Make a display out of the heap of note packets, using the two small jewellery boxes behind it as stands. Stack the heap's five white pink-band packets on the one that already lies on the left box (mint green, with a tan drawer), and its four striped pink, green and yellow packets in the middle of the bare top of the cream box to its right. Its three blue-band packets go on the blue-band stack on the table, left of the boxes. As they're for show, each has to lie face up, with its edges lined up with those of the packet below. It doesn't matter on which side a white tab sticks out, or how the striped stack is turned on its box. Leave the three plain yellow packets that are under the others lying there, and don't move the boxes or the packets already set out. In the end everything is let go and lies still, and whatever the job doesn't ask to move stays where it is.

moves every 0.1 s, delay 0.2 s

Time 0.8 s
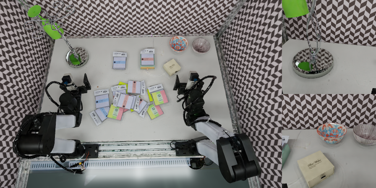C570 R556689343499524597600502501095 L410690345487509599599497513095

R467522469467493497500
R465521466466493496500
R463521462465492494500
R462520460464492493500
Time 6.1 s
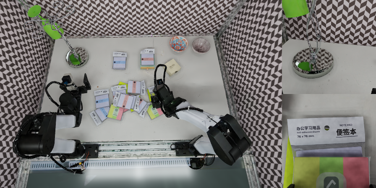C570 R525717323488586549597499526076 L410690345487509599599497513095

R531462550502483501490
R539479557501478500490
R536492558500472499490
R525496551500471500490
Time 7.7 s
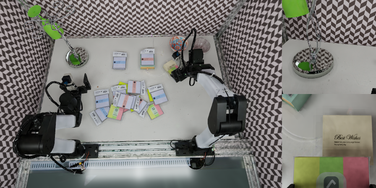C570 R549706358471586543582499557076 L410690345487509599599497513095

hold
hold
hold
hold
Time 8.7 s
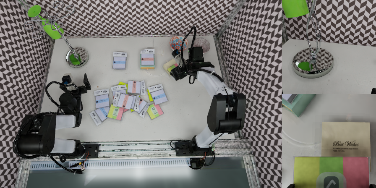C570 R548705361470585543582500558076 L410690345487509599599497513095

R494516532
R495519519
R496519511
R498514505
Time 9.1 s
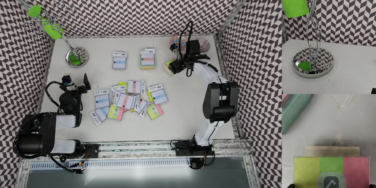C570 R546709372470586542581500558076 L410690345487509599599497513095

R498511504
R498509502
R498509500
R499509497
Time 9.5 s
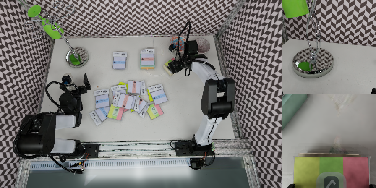C570 R546712375470585543581500558076 L410690345487509599599497513095

R499509496
R500509496
R500509496
R500507497
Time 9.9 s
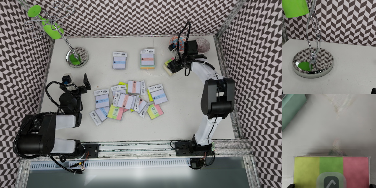C570 R546713375469585543581500558076 L410690345487509599599497513095

R500504499
R500504498
R500504497
R500504497
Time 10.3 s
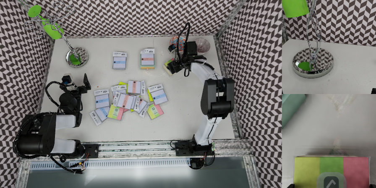C570 R546714375470585544582499557076 L410690345487509599599497513095

R500504497
R500504497
R500503497
R500503497
R500503497
R500503497
R500503497499500500519
R500503497499500500519
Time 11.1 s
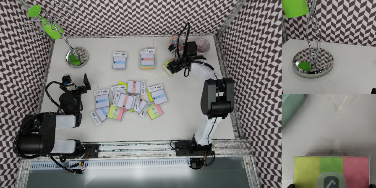C570 R546714375470585544582499557076 L410690345487509599599497513095

R500501498499500500514
R501498501
R501493504
R501492505
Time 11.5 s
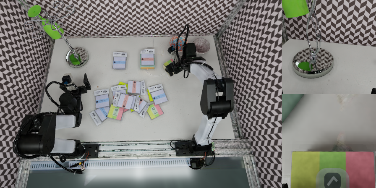C570 R545716373471586541582501557093 L410690345487509599599497513095

R502484504
R502475503
R501454499503500500500
R500434494504499500500
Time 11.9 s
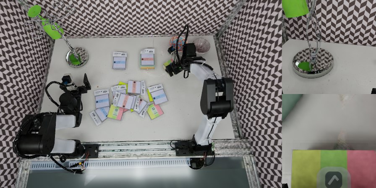C570 R545716373471587540582501557094 L410690345487509599599497513095

R479435475505494501500
R459444458505490501500
R441468441503483501500
R433491434500479500500
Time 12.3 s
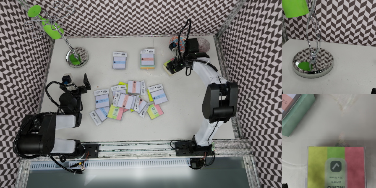C570 R543703370470586542581500559094 L410690345487509599599497513095

R437501436499478500500
R439500440501478501500
R439495443503477502500
R437491444505477503500
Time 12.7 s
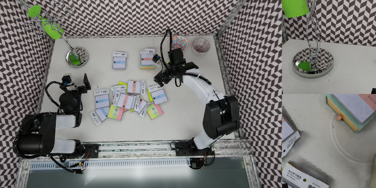C570 R522701348462587531565502576094 L410690345487509599599497513095

R438490448506477503500
R440492450505478504500
R450492459505482503500
R458492466504486503500
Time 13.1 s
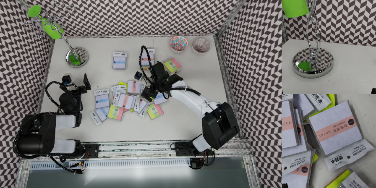C570 R501703327455587519543502590094 L410690345487509599599497513095

R471493477504490503500
R479494485503494503500
R488494495503498503500
R494494500502500503500
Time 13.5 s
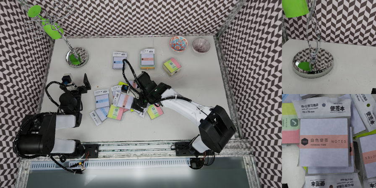C570 R488703314451587512526501597094 L410690345487509599599497513095

R497495503502501502500
R497495502
R497495502
R497495502
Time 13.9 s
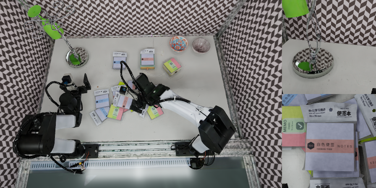C570 R486702313451586512524501597094 L410690345487509599599497513095

R497495502
R498496502
R499496501
R499497501
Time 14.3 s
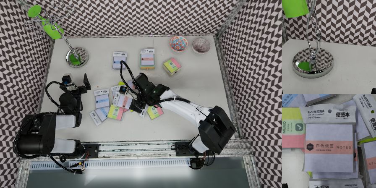C570 R486702314450586512525500597094 L410690345487509599599497513095

R500497500
R500497500
R500497500
R500497500
R500498500
R500498500
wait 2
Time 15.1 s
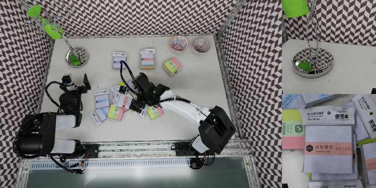C570 R486702314450586513525500597094 L410690345487509599599497513095

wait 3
R494502501
R488504502
R477511504
R467518508
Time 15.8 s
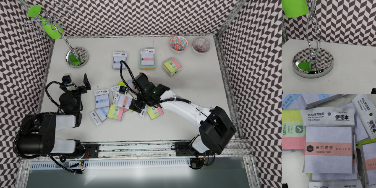C570 R485701313449585513525500597094 L410690345487509599599497513095

R470529509
R478534509
R488530508
R493526507
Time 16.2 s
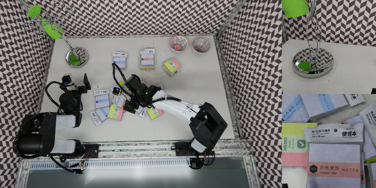C570 R478705313449585513523500597094 L410690345487509599599497513095

R496523504
R499525501
R500523500498501498500
R501520499498501497500
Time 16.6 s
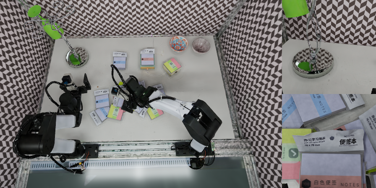C570 R474710315448584514525499597094 L410690345487509599599497513095

R502517499498501497500
R502517499498501497500
R503517499498501497500
R503517499497501497500
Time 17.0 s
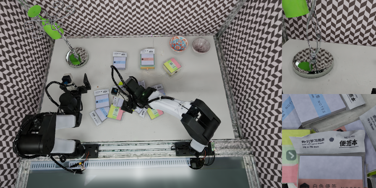C570 R474711316447584515525498597094 L410690345487509599599497513095

R504515498497500497500
R503510498
R502504499
hold
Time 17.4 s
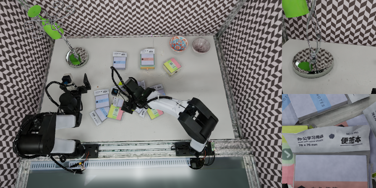C570 R474715315449585514525499597094 L410690345487509599599497513095

hold
hold
R500500500500500500474
R500500499500500500474
R500500499500500500485
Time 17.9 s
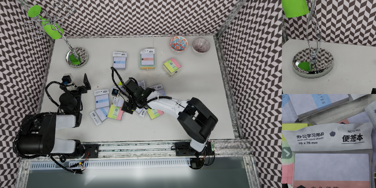C570 R475715315450585514525500597088 L410690345487509599599497513095

R500500500500500500492
R500500500500500500493
R500500500500500500493
R500493500
R500486500
R503472508500503500490
R505458516500506500490
R509456535501521502490
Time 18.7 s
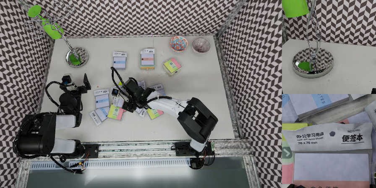C570 R475715315450586513526500597076 L410690345487509599599497513095

R515459553502534503490
R522469562502545502490
R523476566502551502490
R522484567502553502490
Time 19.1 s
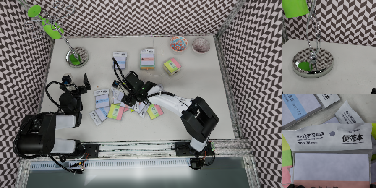C570 R477708324454586521543501590076 L410690345487509599599497513095

R524492567501555501490
R526495564501555500490
R527492563501554500490
R526490553502547500490
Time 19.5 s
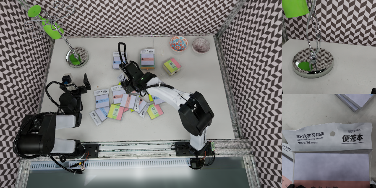C570 R481705341466586539577502564076 L410690345487509599599497513095

R525490545502542500490
R524492531502532499490
R520493522502525498490
R516494512501516497490
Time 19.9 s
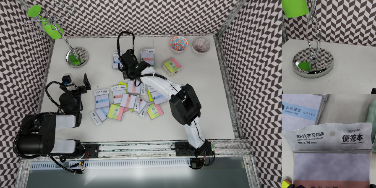C570 R485705360488586550598503520076 L410690345487509599599497513095

R511492508502510498490
R509492506502507498490
R508491506503505498490
R507491507503504498490
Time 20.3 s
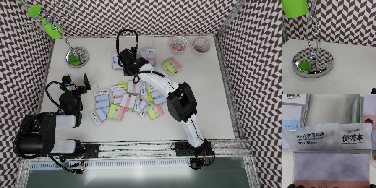C570 R488705362495587550600502506076 L410690345487509599599497513095

R506490508504503498490
R505492507503503499490
R504495505502502499490
R502498502
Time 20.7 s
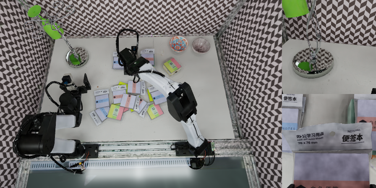C570 R489704363498586551600501503076 L410690345487509599599497513095

hold
hold
hold
hold
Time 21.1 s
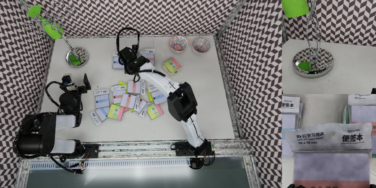C570 R490703364499585553600500502076 L410690345487509599599497513095

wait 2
R504499505
R509499510
R520497521
R528497529
R532497535
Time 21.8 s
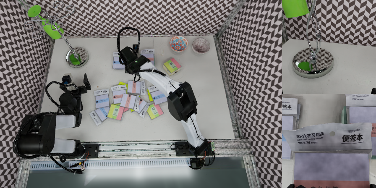C570 R491703366500585553600500500076 L410690345487509599599497513095

R532498535
R526505530499496500490
R522512525498495500490
R510520514498495500490
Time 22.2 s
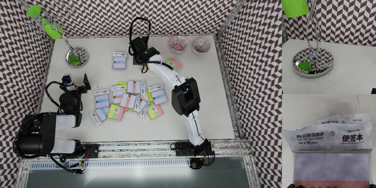C570 R502702377502584554600500496076 L410690345487509599599497513095

R501523508499494501490
R494519503500495502490
R493518501500495502490
R493513500500496502490
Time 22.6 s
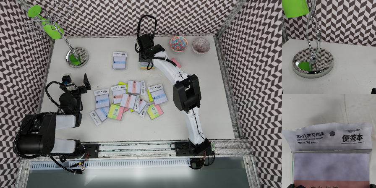C570 R510707383503585552600499496076 L410690345487509599599497513095

R493510499500496501490
R494508498500496501490
R494507498500496501490
R495507498499496501490
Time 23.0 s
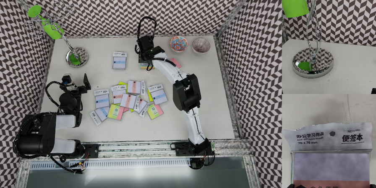C570 R509709384502585553600500497076 L410690345487509599599497513095

R495505498499497501490
R496503498
R497503498
R499502499
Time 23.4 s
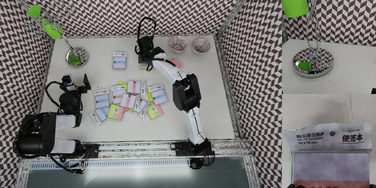C570 R509710384501585553600500499076 L410690345487509599599497513095

hold
hold
hold
hold
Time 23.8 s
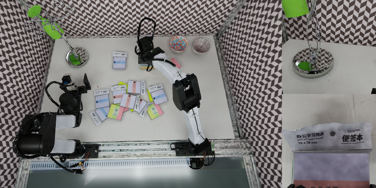C570 R508711384500585552600500500076 L410690345487509599599497513095

R500500500500500500520
R500500500500500500520
R500500500500500500514
hold
hold
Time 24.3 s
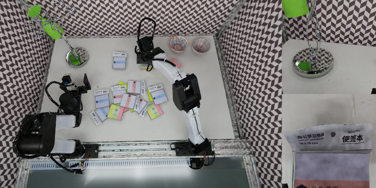C570 R508711384500585552600500500093 L410690345487509599599497513095

hold
R500492498
R500483497
R500462492
R499440489
R491439468502491501500
R486447446502483501500
